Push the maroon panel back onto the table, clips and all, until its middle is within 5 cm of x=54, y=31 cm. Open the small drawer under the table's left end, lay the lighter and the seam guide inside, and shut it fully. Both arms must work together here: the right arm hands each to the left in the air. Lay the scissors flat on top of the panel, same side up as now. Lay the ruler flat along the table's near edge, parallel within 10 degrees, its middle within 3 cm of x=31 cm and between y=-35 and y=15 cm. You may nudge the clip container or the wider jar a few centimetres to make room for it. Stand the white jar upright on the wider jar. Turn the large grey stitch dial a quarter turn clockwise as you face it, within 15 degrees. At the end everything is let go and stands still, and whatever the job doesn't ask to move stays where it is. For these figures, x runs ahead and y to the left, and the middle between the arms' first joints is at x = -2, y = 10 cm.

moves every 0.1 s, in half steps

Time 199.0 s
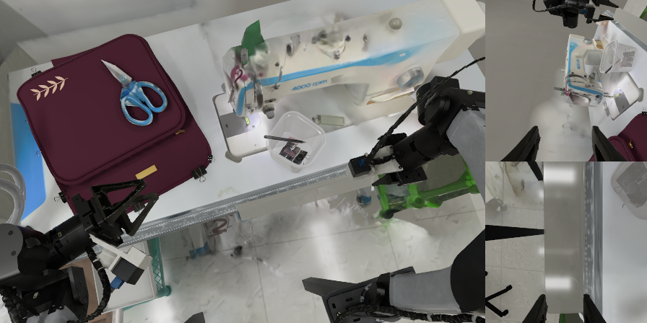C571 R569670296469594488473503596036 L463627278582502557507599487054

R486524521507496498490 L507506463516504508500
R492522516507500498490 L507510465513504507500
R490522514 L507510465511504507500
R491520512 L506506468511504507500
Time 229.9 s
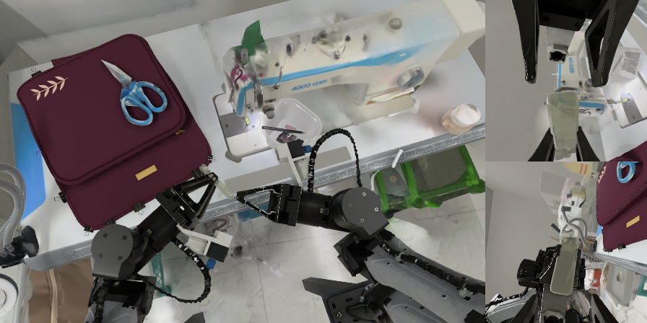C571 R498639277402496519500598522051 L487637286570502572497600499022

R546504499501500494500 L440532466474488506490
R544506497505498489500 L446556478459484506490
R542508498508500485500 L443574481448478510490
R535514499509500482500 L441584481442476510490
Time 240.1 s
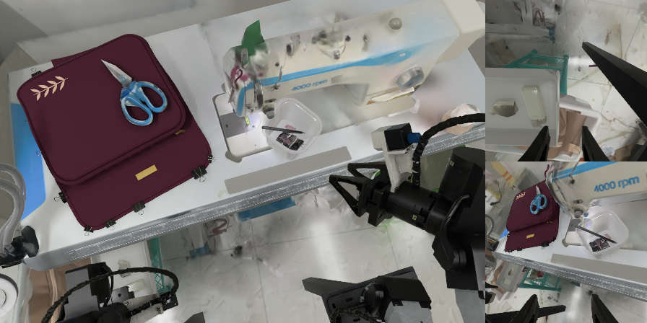C571 R542636287433550555574543552051 L440690227497600502530503405034

L505498497
L503498497
hold
hold
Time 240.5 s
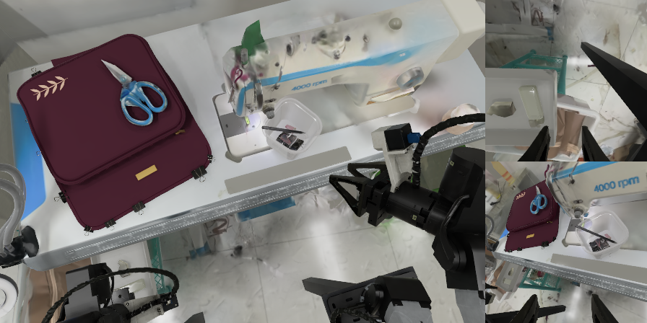C571 R542636287433550555574543552051 L441690226497600501530502405034

hold
hold
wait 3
L501500502500502500466
L500500502500502500466
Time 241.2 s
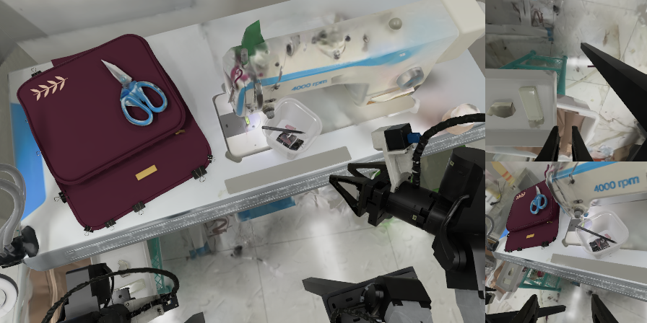C571 R542636287433550555574543552051 L441689226498600501530502405007

L500500502500502500486
hold
hold
hold
hold
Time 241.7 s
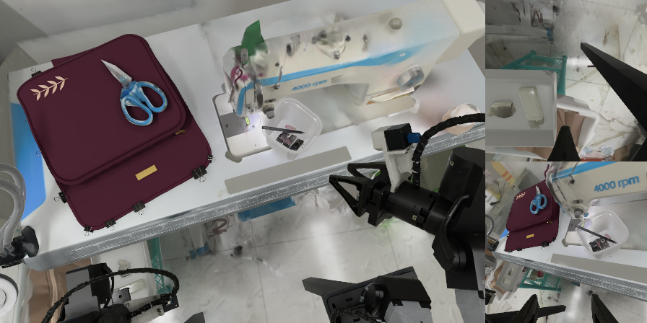C571 R542636287433550555574543552051 L441690226498600501529502404000

hold
L500514502
L501526502
L502540500
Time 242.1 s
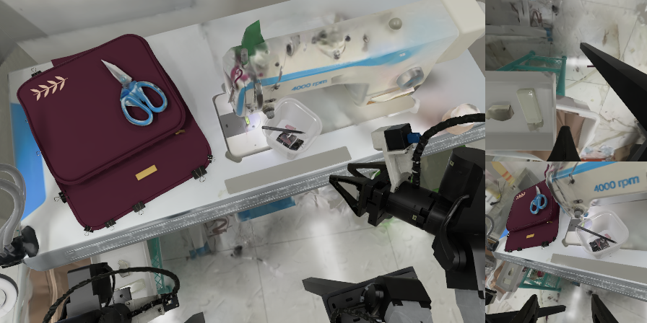C571 R542636287433550555574543552051 L441692226498600500529500404000

L502546500503500503500
L501546504505498503500
L498544508507498504500
L495530511507496504500
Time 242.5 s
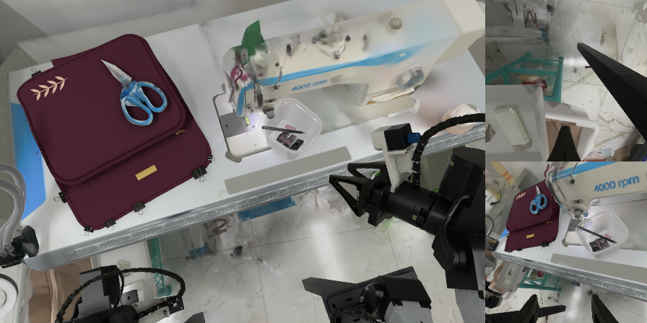C571 R542636287433550555574543552051 L442699224499600498528499404000

L495516513507496504500
L485502544519496507500
L479498567529496509500
L474496586536496511500
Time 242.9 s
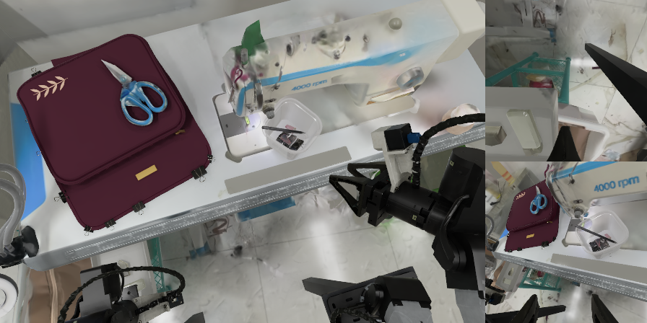C571 R542636287433550555574543552051 L441700228497600505528506404000

L469492599542498513500
L465488613548496514500
L462486625554498516500
L462486625556498516500
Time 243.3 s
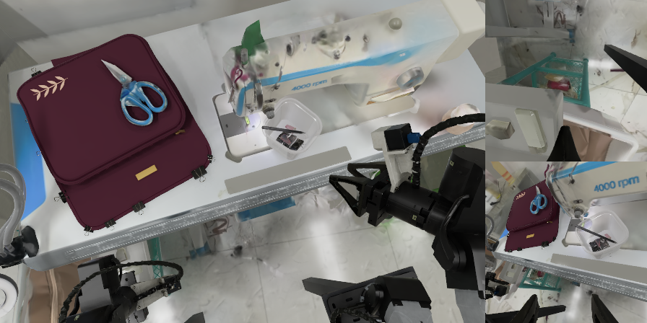C571 R542636287433550555574543552051 L438700239493598520527521406000

L462484625557498519500
L464486617557498519500
L467486607555498518500
L469482589550496515500
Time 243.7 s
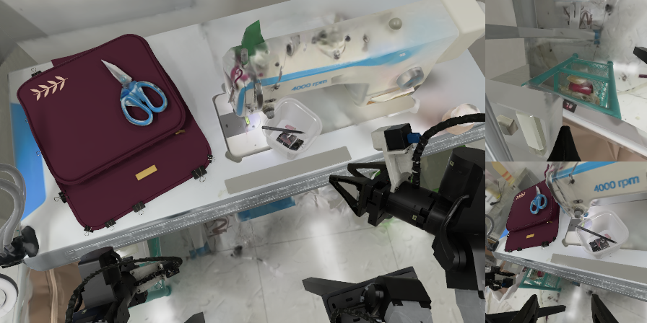C571 R542636287433550555574543552051 L435703250489592536526538411000

L471476583546496514500
L472474578542496513500
L477474566536498511500
L479476559532498510500
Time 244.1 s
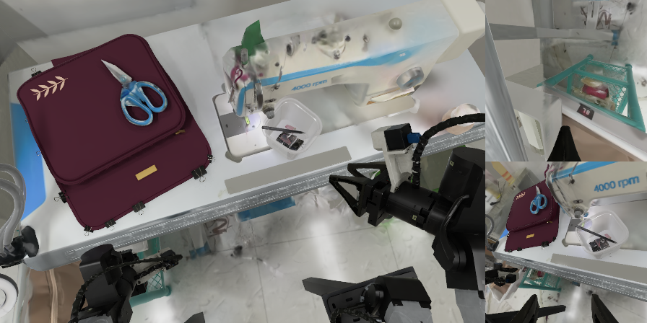C571 R542636287433550555574543552051 L433703256486588546525548416000

L480476553531498510500
L481478551529496509500
L481480549527496509500
L482480547525496508500
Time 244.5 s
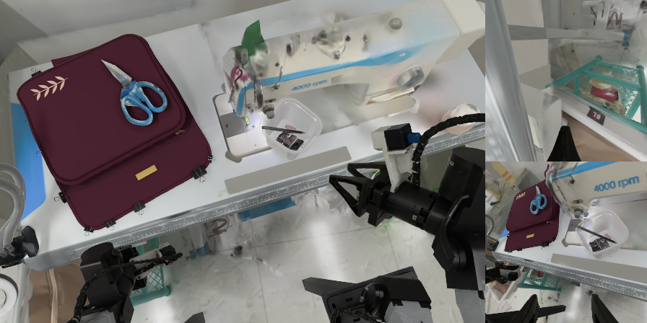C571 R542636287433550555574543552051 L432703260484584552523554419000

L480482545525496508500
L482482537521496507500
L486482531517496506500
L488482522513496505500
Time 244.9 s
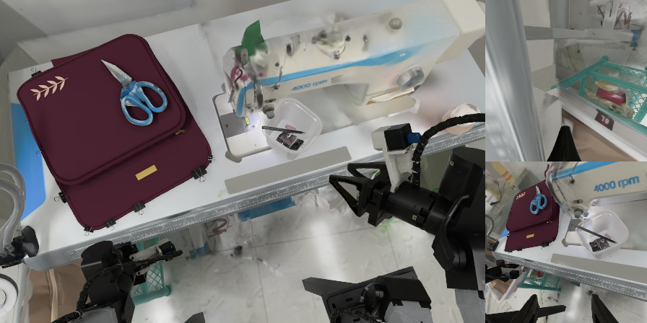C571 R542636287433550555574543552051 L432703263483582555523558422000

L488482522513496505500
L486482521513496505500
L488482522513496505500
L488482522513496505500
L488482522513496505500
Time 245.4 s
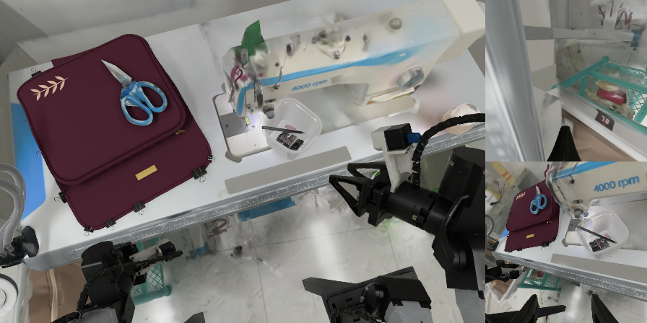C571 R542636287433550555574543552051 L432703263483581556523558422000

L489482520511496505500
L491482520512498503500
L491482520512498503500
L491482520510498502500
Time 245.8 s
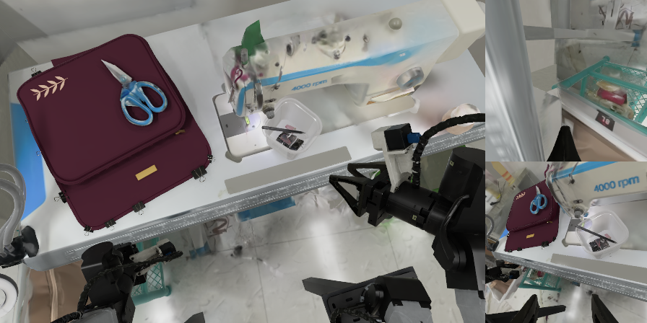C571 R542636287433550555574543552051 L432703263483581556523559422000

L491484520510498502500
L491484518510498502500
L491484518510498502500
L491484518509498504500
L491484518509498504500
L491484518509498504500
L491484518509498504500
L496480501501498502500
L502474484492500498500
L506472468484500496500
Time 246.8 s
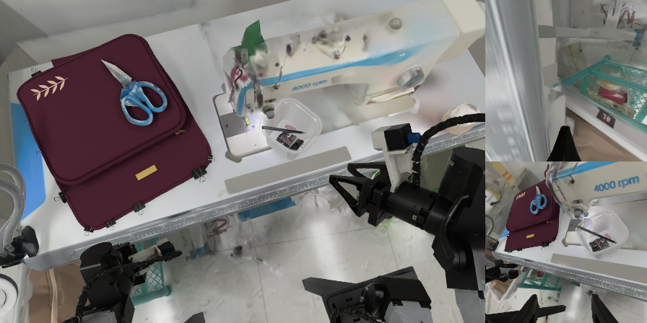C571 R542636287433550555574543552051 L431701262482581556523559423000

L513480456479500495500
L514492454475500492500
L517502451471502491500
L517508449471502491500
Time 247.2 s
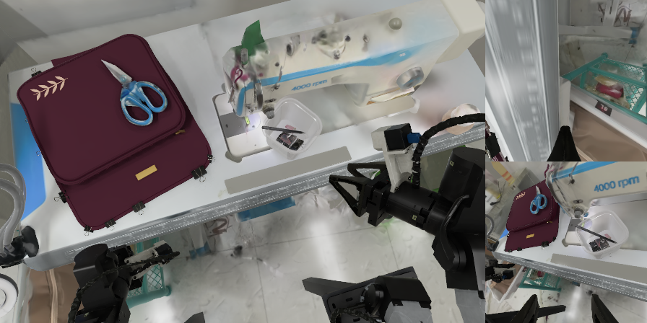C571 R542636287433550555574543552051 L431696260481582554524557421000

L520512445471502491500
L521516443469502490500
L522520439468502488500
L523526434466502487500
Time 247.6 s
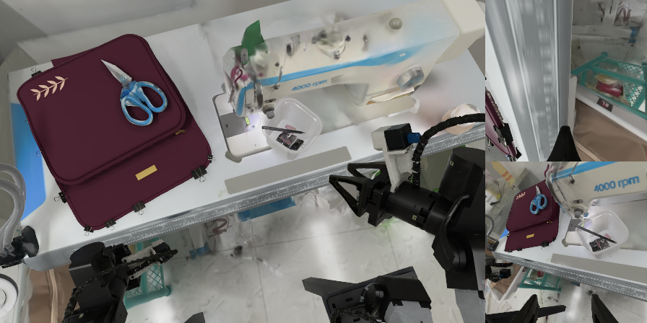C571 R542636287433550555574543552051 L431693260481583553524556421000

L527532426464504487500
L527536426464504487500
L525536432466504487500
L524536438468504488500
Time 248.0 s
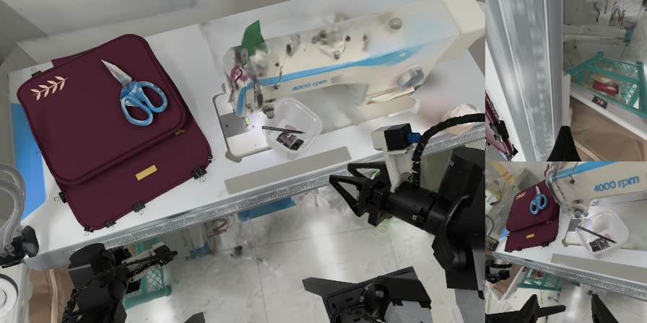C571 R542636287433550555574543552051 L431693258482584551525554419000

L523534442470504488500
L522532444472504489500
L522532446474504489500
L521528452476504490500
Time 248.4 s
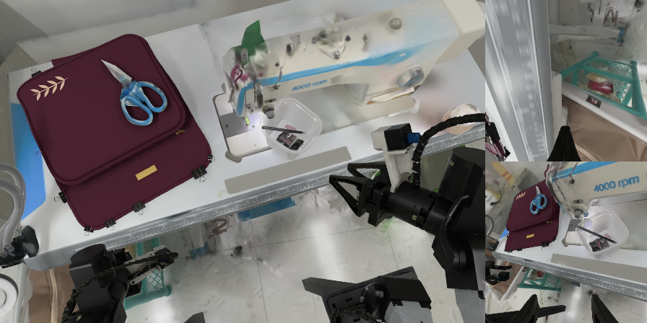C571 R542636287433550555574543552051 L432694256483586547525550417000

L517526457479502493500
L514522462481502493500
L510516469486502497500
L508512477490502498500
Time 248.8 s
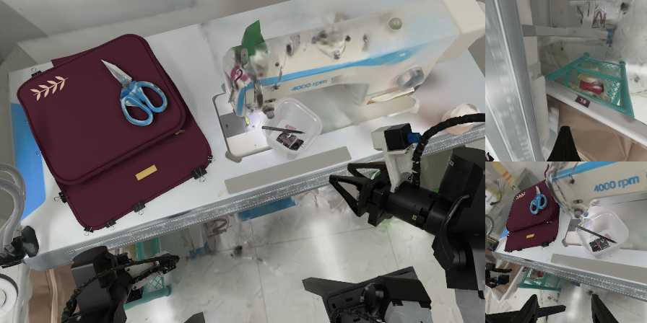C571 R542636287433550555574543552051 L434696253486590542526544414000

L503508486494500499500
L502508490
L501506494
L501504496
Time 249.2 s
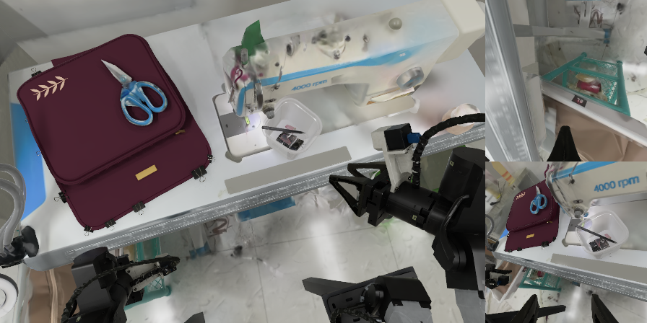C571 R542636287433550555574543552051 L434696252486590541526543413000

L501504496
L501504496
hold
hold
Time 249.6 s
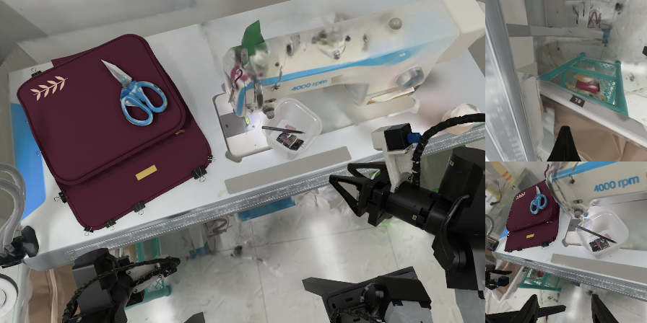C571 R542636287433550555574543552051 L434697251487591540526542413000

hold
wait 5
L497472497501492496540
L494444492504482493540
L490418489507476489536
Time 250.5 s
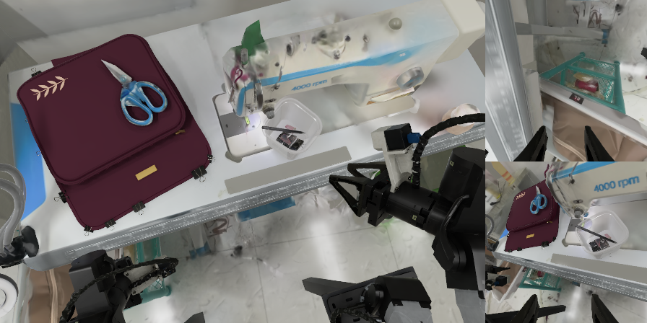C571 R542636287433550555574543552051 L434693250486590541529544415041

L490406489505472487511
L495414478501470482506
L500424467495470480500
L501424463495470478500
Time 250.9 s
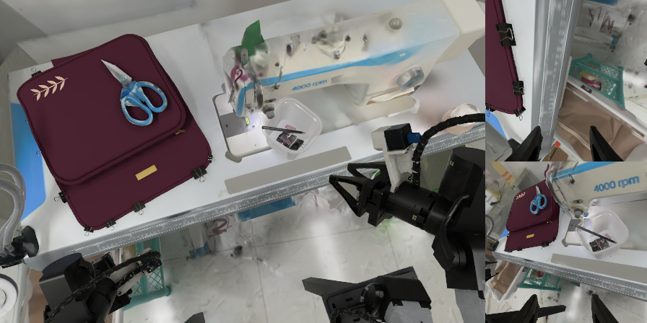C571 R542636287433550555574543552051 L431678250484588544543547423049

L501420465497470479500
L500418467499470479500
L502416469499470479500
L502416469501470480500
